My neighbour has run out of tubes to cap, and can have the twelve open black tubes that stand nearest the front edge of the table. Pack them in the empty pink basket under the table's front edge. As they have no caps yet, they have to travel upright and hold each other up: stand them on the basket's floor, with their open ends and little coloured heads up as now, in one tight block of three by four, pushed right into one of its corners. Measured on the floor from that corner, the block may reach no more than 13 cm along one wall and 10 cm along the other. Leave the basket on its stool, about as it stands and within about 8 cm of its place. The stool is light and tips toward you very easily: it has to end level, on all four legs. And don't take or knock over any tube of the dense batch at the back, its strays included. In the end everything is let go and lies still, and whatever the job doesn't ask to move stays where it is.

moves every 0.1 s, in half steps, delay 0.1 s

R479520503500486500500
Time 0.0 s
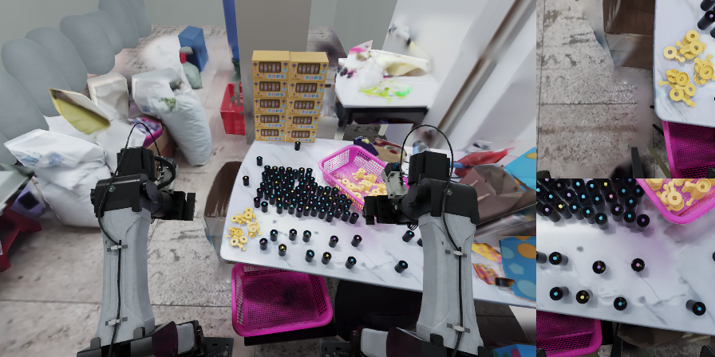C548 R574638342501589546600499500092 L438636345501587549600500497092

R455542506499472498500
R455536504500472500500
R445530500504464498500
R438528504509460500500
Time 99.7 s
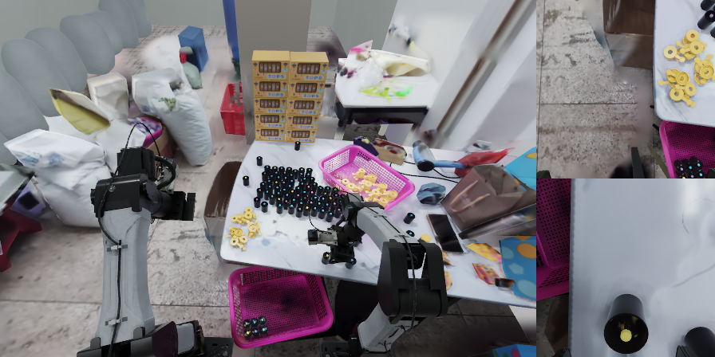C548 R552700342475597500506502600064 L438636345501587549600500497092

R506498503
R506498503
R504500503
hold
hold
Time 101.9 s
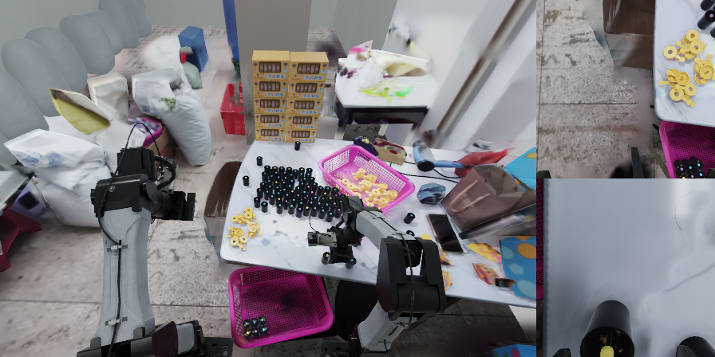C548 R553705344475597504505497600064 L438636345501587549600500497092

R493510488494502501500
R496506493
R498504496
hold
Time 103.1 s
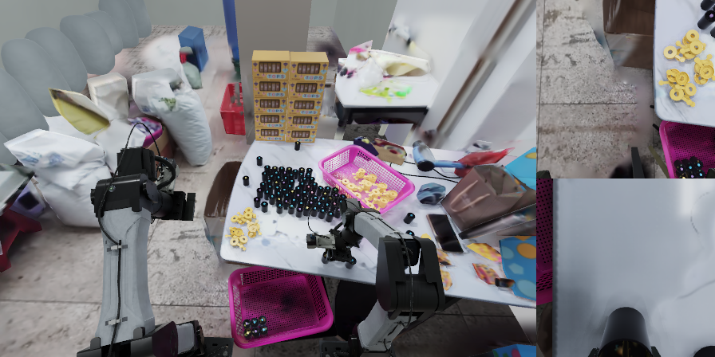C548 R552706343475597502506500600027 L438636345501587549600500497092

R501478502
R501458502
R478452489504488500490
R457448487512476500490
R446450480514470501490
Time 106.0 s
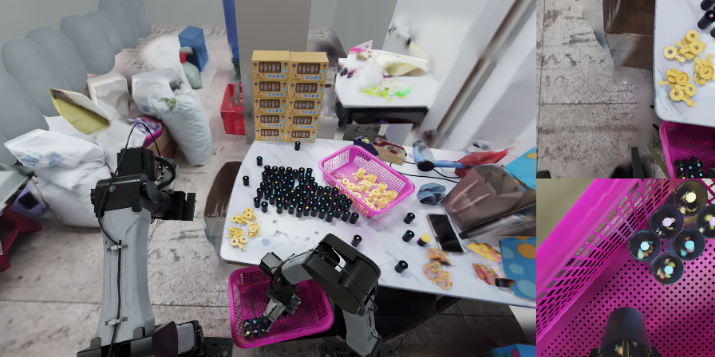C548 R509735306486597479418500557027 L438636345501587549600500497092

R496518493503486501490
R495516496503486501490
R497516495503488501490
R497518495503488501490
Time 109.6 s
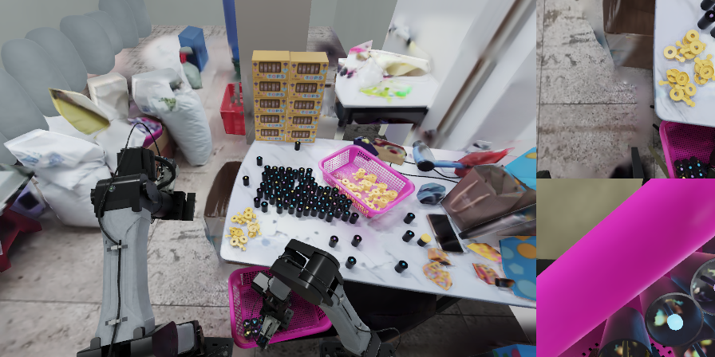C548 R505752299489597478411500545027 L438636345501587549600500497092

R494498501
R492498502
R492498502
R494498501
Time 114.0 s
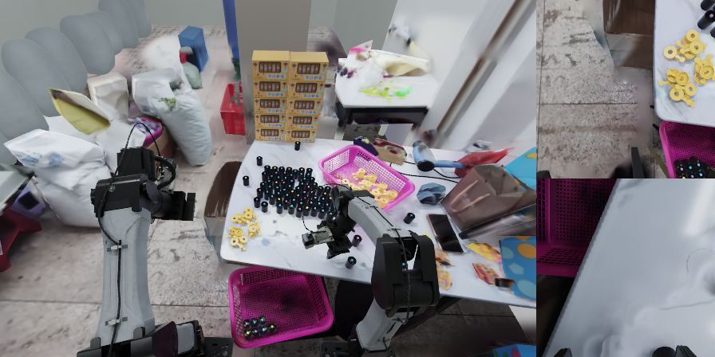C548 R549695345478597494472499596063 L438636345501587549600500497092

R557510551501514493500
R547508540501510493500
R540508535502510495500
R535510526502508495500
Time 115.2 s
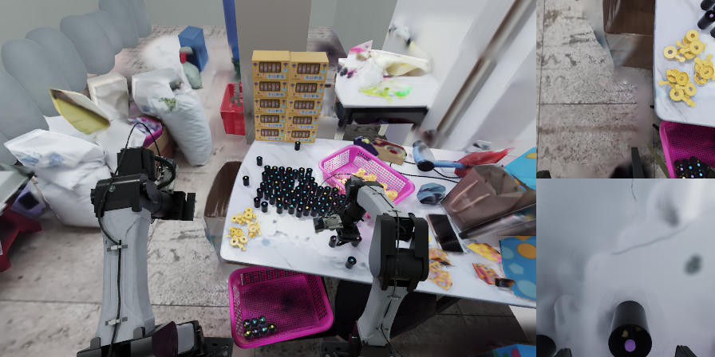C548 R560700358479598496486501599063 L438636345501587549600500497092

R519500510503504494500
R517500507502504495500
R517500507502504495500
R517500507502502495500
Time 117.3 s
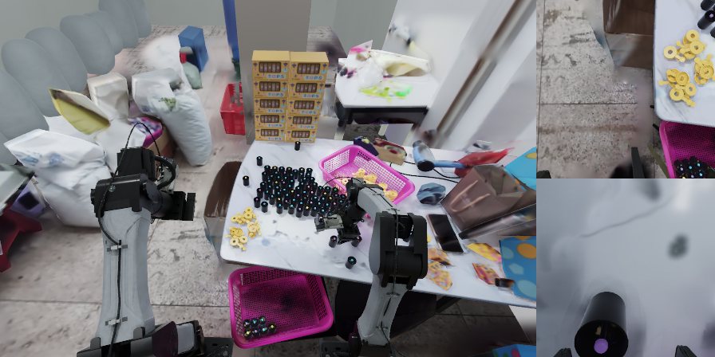C548 R563704362482598501488496599063 L438636345501587549600500497092

R489516476492500502500
R491516475492500502500
R491516475492500502500
R492510481494500501500
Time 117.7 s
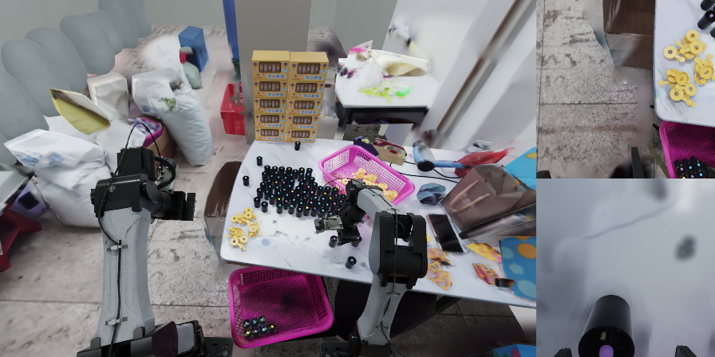C548 R563706361482598500488498599063 L438636345501587549600500497092

R492504490
R494500497
R494500497
R496498497
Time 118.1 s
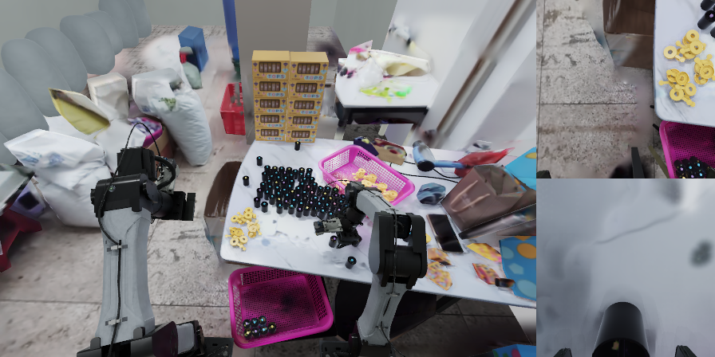C548 R562707359482598498488500599063 L438636345501587549600500497092

hold
hold
hold
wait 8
R501498502500500500460
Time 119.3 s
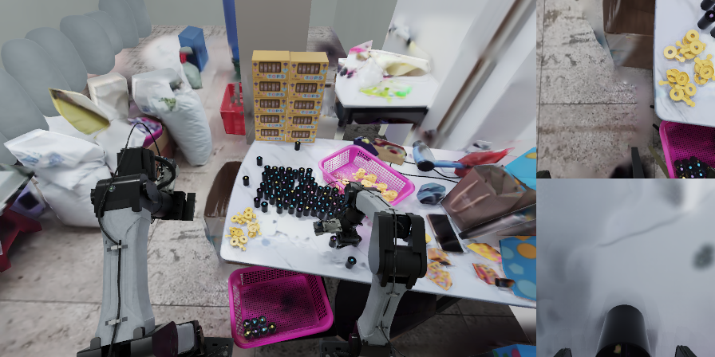C548 R562707359482598497488500599063 L438636345501587549600500497092

R501498502500500500460
R499498503503500501476
R500498504503500501491
R500498500500500500491
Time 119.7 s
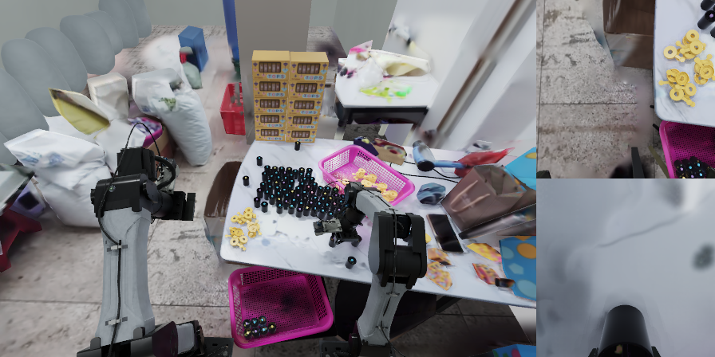C548 R562707359482598497488500599027 L438636345501587549600500497092

R500498500500500500492
R501478502
R501458502
R482450485504492500490
R467444477511484499490
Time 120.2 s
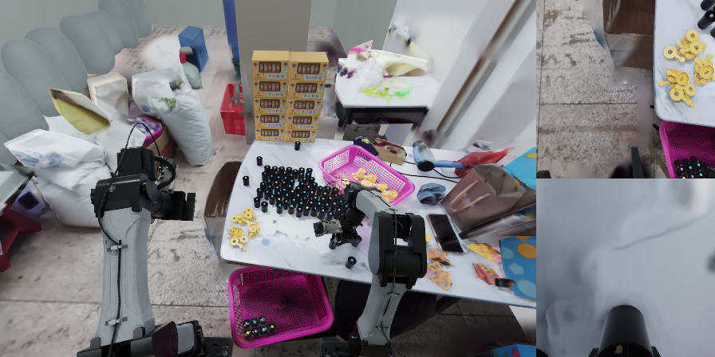C548 R561706357481598494488504599027 L438636345501587549600500497092

R455448459509480500490
R448468442502478499490
R447482436498476501490
R447488436497476499490
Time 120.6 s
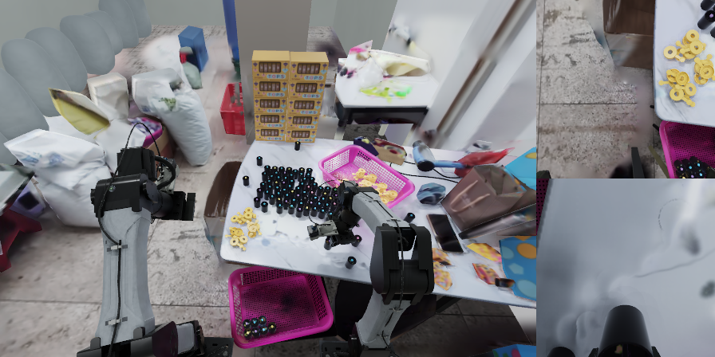C548 R553698351482598497479499598027 L438636345501587549600500497092

R445490437500476500490
R441494439500476500490
R443498442500476500490
R442506445500478500490
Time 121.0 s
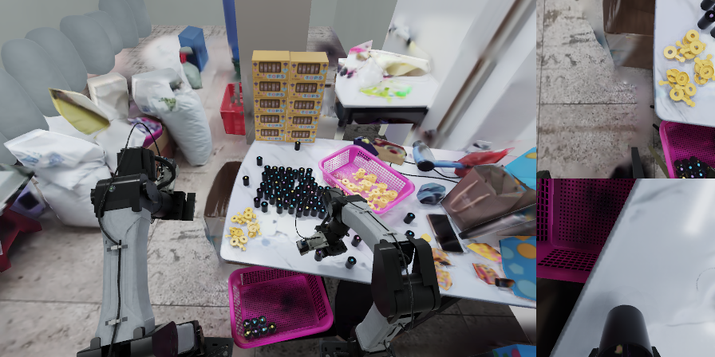C548 R543696340482598494464499593027 L438636345501587549600500497092

R441512446500480500490
R441514450500482500490
R442522452500484500490
R442530452499484498490
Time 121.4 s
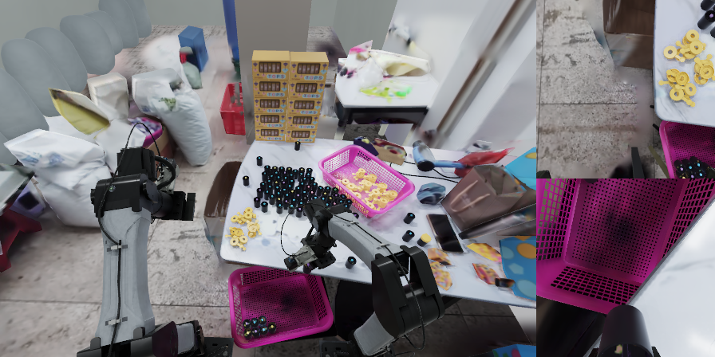C548 R533698331483598492451499587027 L438636345501587549600500497092

R445532453497484499490
R448540455497484499490
R450548459499484498490
R454552457496484497490
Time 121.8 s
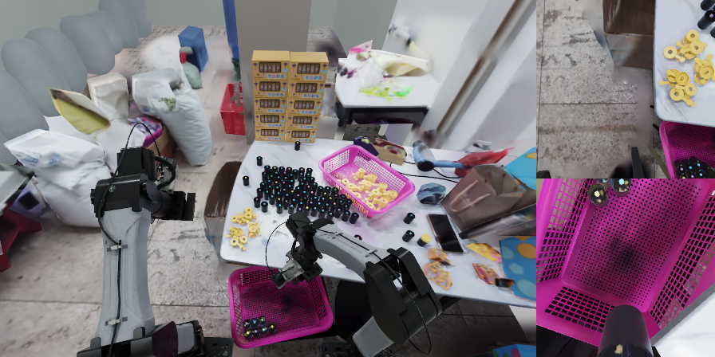C548 R522704323484598491440497580027 L438636345501587549600500497092

R458564457495484496490
R464576460493484495490
R471578459492484493490
R476582461492484493490
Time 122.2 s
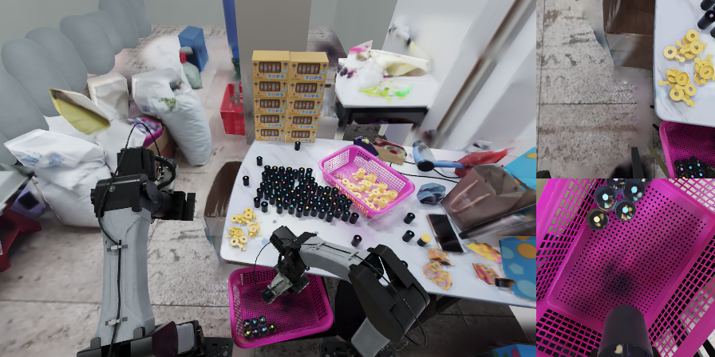C548 R513713318484598491431495572027 L438636345501587549600500497092

R478586464493482492490
R483586466493482492490
R495560473493488492490
R502554478494488494490
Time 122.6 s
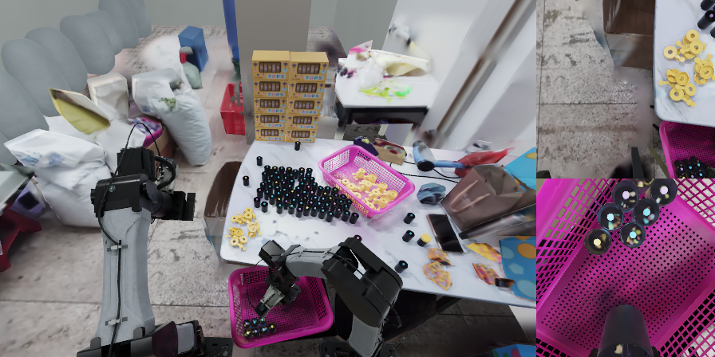C548 R508724313485598488424496565027 L438636345501587549600500497092

R501552486497488495490
R502558483494486494490
R507552480493486492490
R505544484497488495490
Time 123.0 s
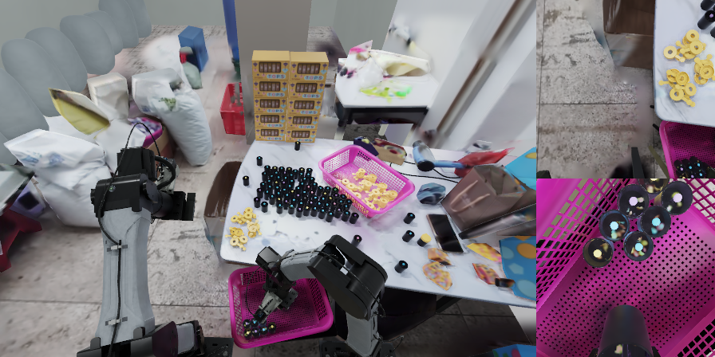C548 R507731312486598487421497562027 L438636345501587549600500497092

R506538485497488495490
R507536487497490495490
R509534488497490495490
R509528488497492495490
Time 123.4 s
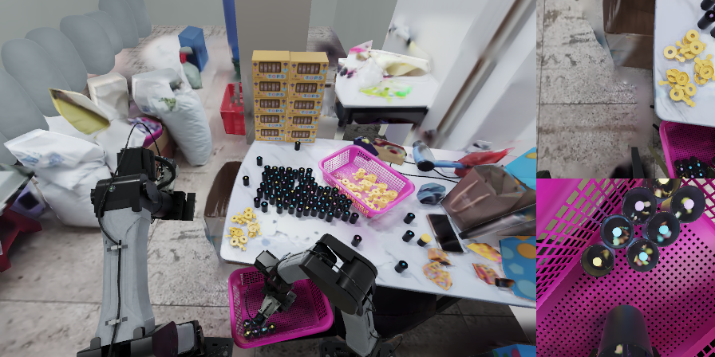C548 R506735311487598487419497559027 L438636345501587549600500497092

R509528488496492493490
R510530490497492495490
R509530491497492495490
R510522492497494495490
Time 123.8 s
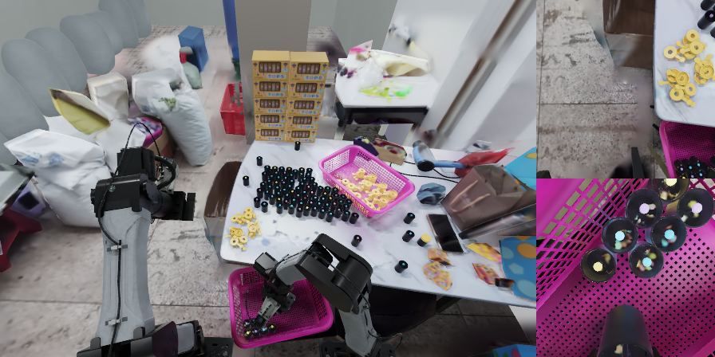C548 R505737310487598487418497557027 L438636345501587549600500497092

R511520492497494495490
R511516494497496495490
R511516494497496495490
R510516492497496495490
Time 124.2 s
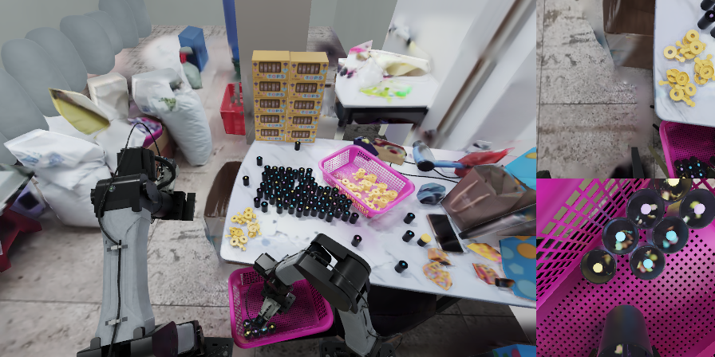C548 R506738310488598486417498556027 L438636345501587549600500497092

R507514496
R504508498
hold
hold
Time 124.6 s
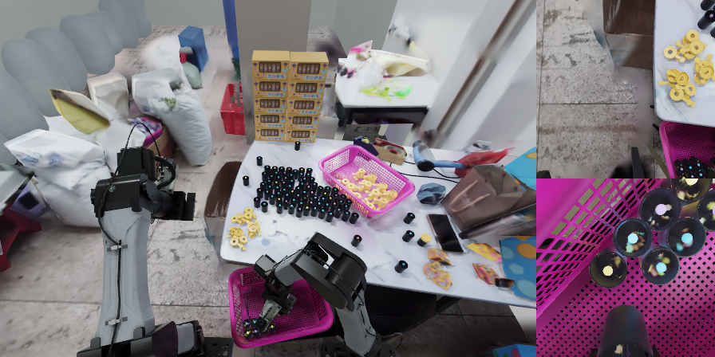C548 R507740309490598484417500555027 L438636345501587549600500497092

hold
R498524501
R497546499
R503540496
R506538494
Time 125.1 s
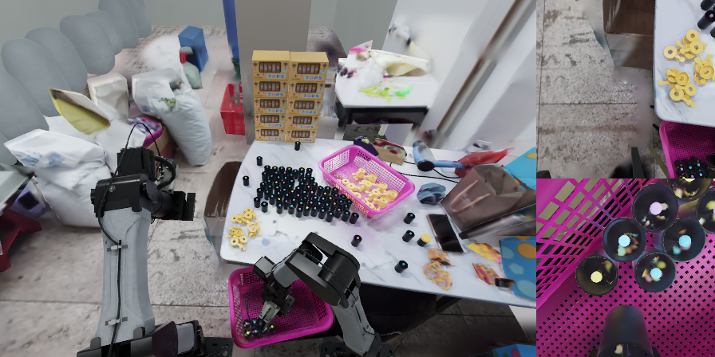C548 R506744309489598485416499555027 L438636345501587549600500497092

R501534497
R503532496
R503528494
R500524496
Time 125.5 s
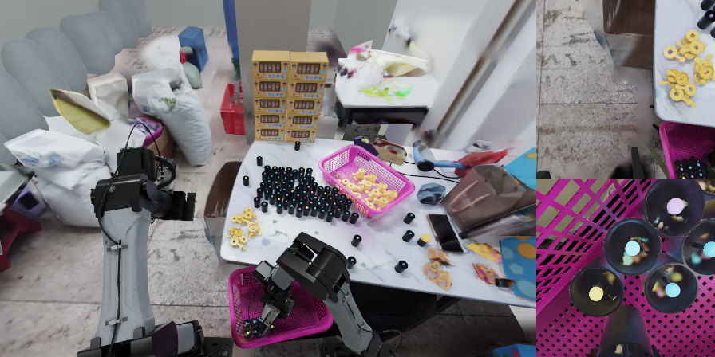C548 R506750309489598485416499554027 L438636345501587549600500497092

R500518496
R496510493
R491502491
R487500489
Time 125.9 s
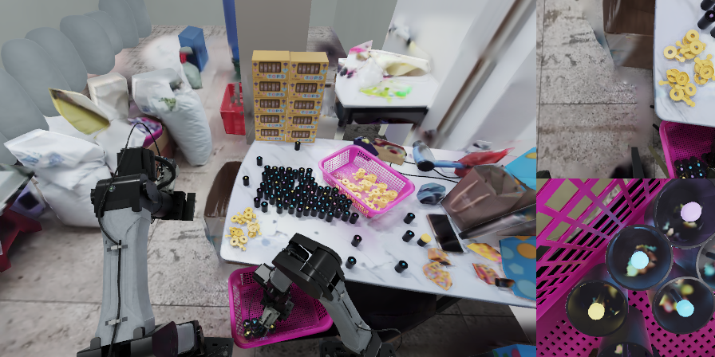C548 R506753307490598484415500553027 L438636345501587549600500497092

R490500494
R489500497500506500490
R487500498500506500490
R489500497
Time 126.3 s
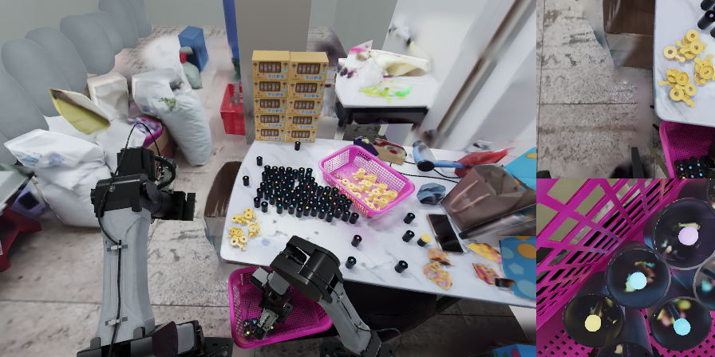C548 R504753306490598485415500552027 L438636345501587549600500497092

R491500500500506500490
R492500502500506500490
R493500504500506500490
R493500504500506500490
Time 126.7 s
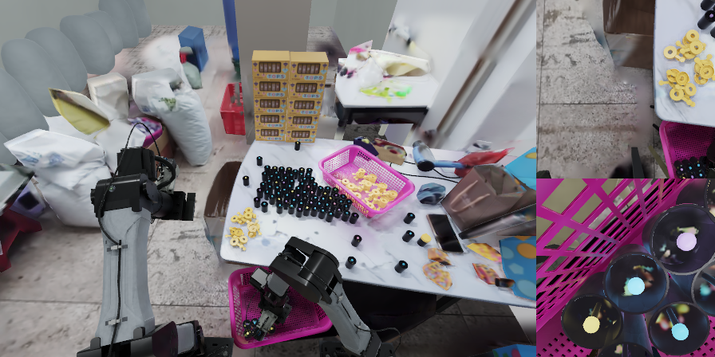C548 R504753305490598485415500552027 L438636345501587549600500497092

R493498504500506500490
R493498504
R493498504
R495498503
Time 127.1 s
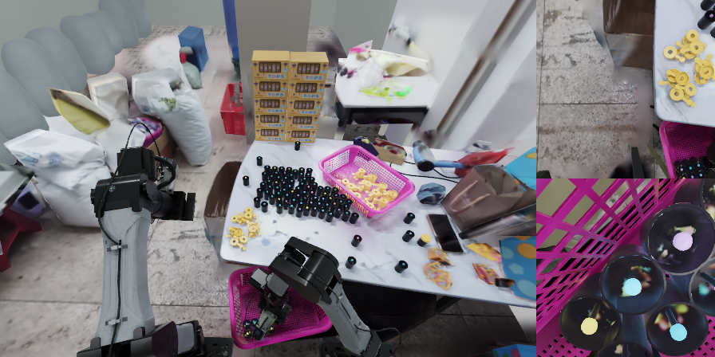C548 R504753305490598485416500554027 L438636345501587549600500497092

R496498502
hold
hold
hold
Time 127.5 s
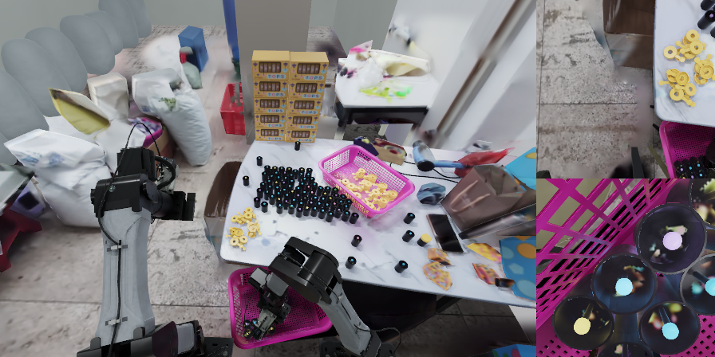C548 R503753306490598485416500555027 L438636345501587549600500497092

R500500500500500500514
R500500500500500500509
hold
hold
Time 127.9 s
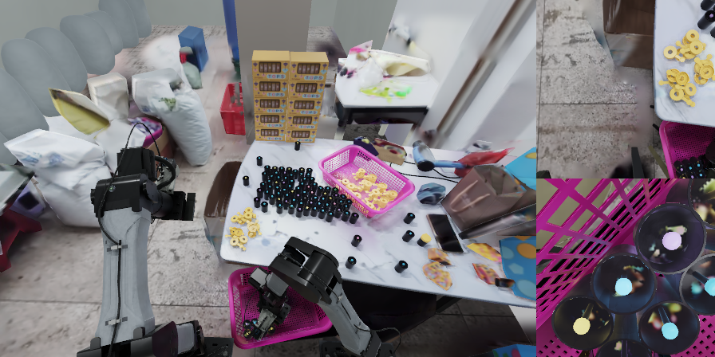C548 R503753306490598485416500555037 L438636345501587549600500497092

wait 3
R503500505
R505498509
R508498514
R510498515
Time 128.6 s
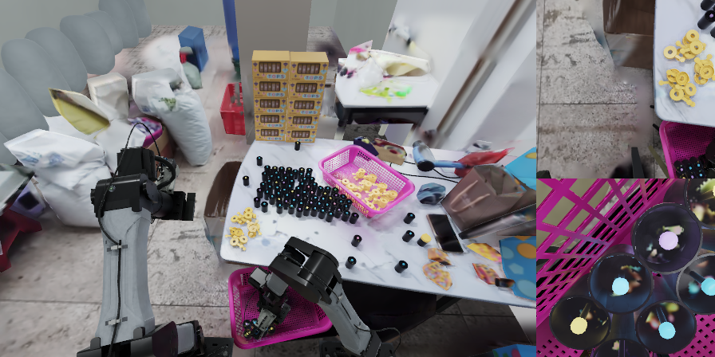C548 R503753306490598486416499555036 L438636345501587549600500497092

R515498519
R518498520
R515496519
R514494517
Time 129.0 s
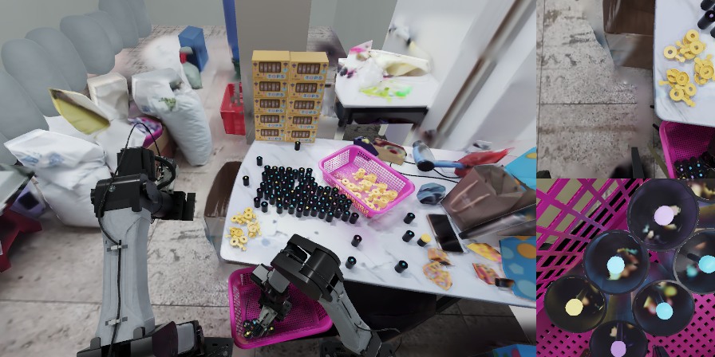C548 R504753308489598486417499556036 L438636345501587549600500497092

R508486511
R507478508
R512434514500512504500
R520388523501528506500
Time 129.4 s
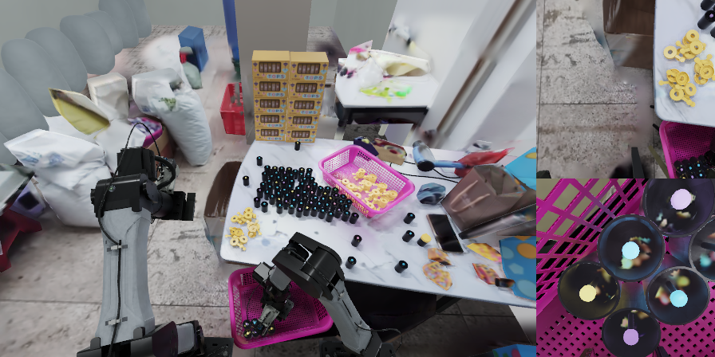C548 R507752308492598483417503556036 L438636345501587549600500497092

R534358536504540511500
R549360535501548511500
R565382528499548507500
R570398523498544505500
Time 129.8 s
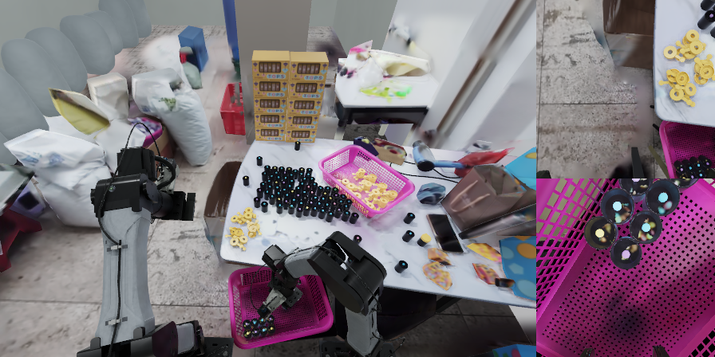C548 R512730314486598486430500571036 L438636345501587549600500497092

R574408523499542507500
R578412526499542507500
R580416529500540509511
R578418535502540508511
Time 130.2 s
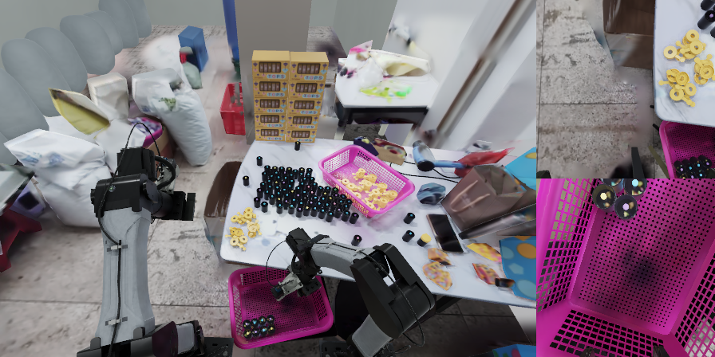C548 R526715318483598488450502586038 L438636345501587549600500497092

R578418546506538511515
R580420554510534510510
R577432549510528510513
R572444545509524509509
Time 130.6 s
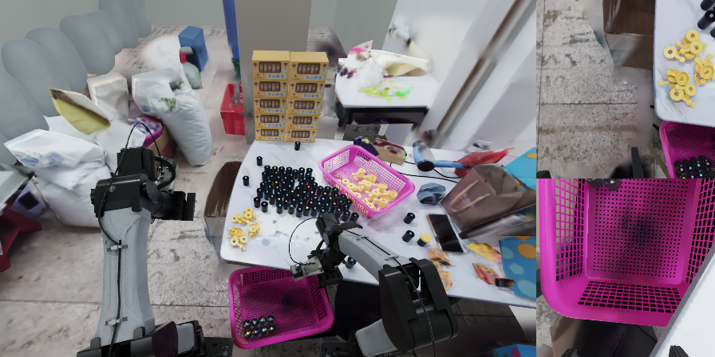C548 R541704323478597490474504596057 L438636345501587549600500497092

R563454536508518507500
R566462537510518506500
R570470537508520507500
R568476533506518506500
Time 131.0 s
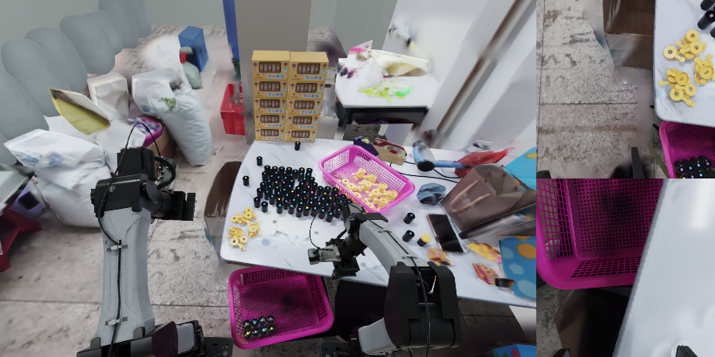C548 R553697330475597496490501599064 L438636345501587549600500497092

R565490531505518504500
R558500527505516504500
R554504523503514505500
R545504523505510504500
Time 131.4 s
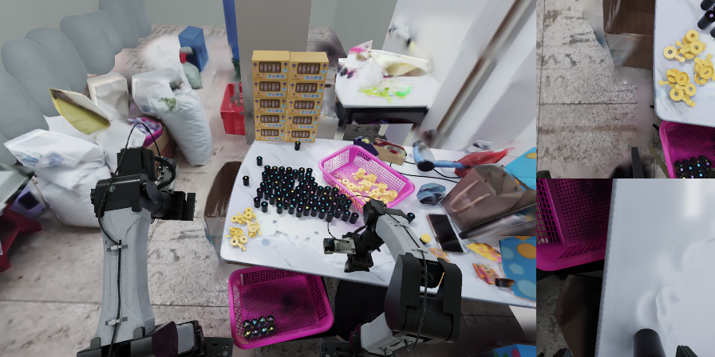C548 R564696334474596500503501600064 L438636345501587549600500497092

R537502521505508504500
R525500516505504502500
R520500516505504502500
R519502514505504502500
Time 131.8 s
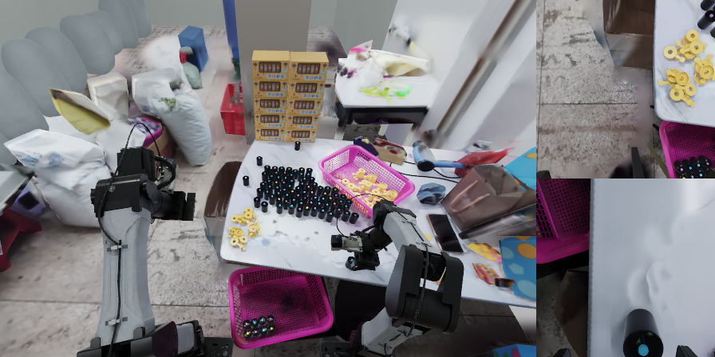C548 R569698336473596500509502600064 L438636345501587549600500497092

R521504514505504502500
R518506513505504502500
R518504513505504502500
R518504513505504502500
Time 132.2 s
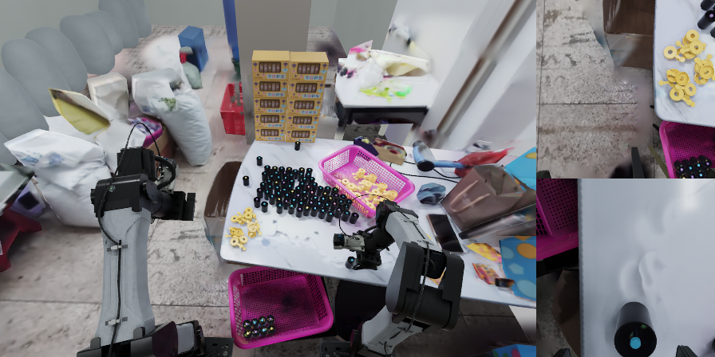C548 R571699337473596502512502599064 L438636345501587549600500497092

R517504511504504503500
R512500509
R508498510505500502500
R506494511505500502500
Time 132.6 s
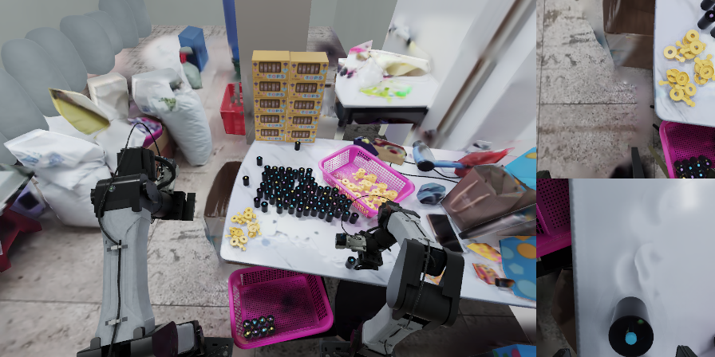C548 R573700337472596502514503599064 L438636345501587549600500497092

R505494509505500502500
R507496508505500502500
R506496506
R506496506
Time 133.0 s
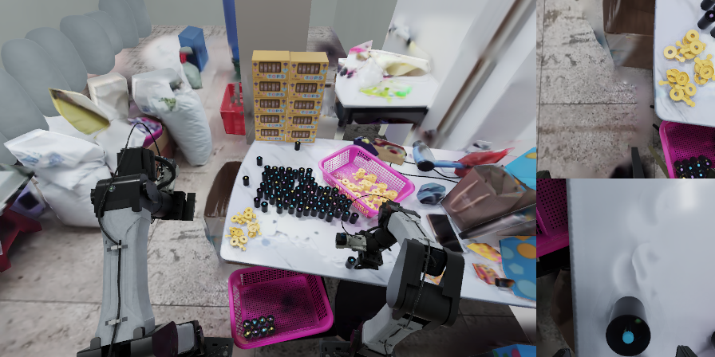C548 R573700338472596502515502599064 L438636345501587549600500497092

R503496505
R502498504
hold
hold
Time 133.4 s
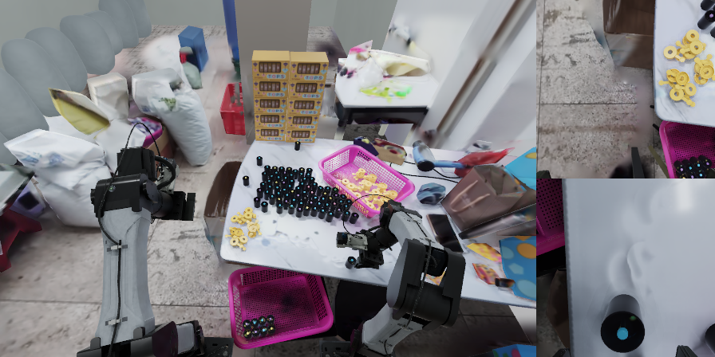C548 R573700339472596504514500599064 L438636345501587549600500497092

hold
R496510497
R493518495
R487526489
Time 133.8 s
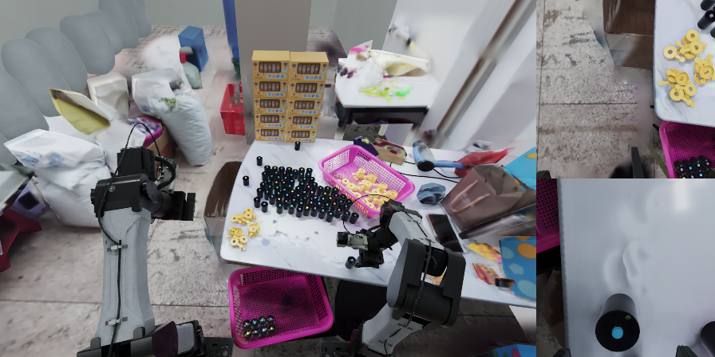C548 R574700340472596506514498599064 L438636345501587549600500497092

R484526479495500503500
R485528476490500503500
R487528480492500502500
R488530482492500502500
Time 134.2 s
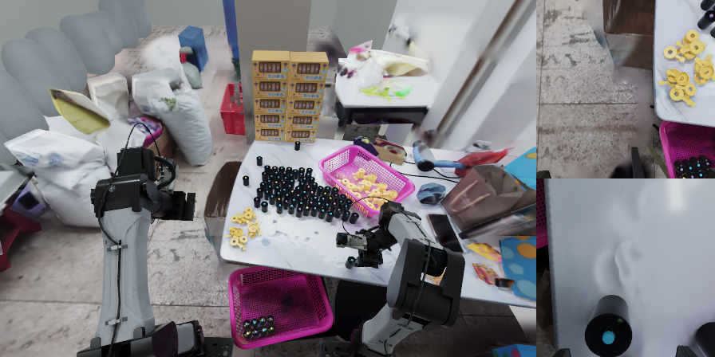C548 R574702341473596508514495599064 L438636345501587549600500497092

R487534480490500503500
R486532478489500504500
R486528478489500504500
R486522478490500503500
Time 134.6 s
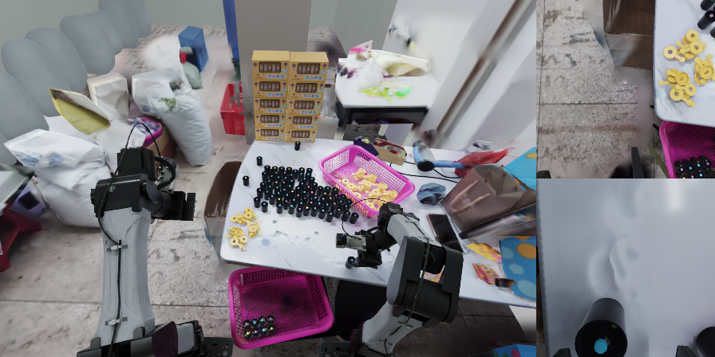C548 R574704341473596508514496599064 L438636345501587549600500497092

R486518478492500502500
R485516476490500503500
R485516476490500503500
R486516478490500503500
